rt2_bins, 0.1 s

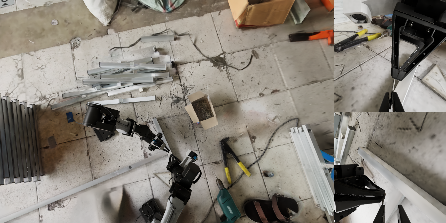R 241 -75 98, 13 69 -72, 24 -72 -65, 18. L 236 -32 84, 37 -90 -22, -93 -38 0, 6. Camera 229 -34 1169, 11 16 -98, 84 -54 0

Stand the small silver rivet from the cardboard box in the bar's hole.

0 128 128 128 128 128 129 214 128 128 128 128 128 128 255
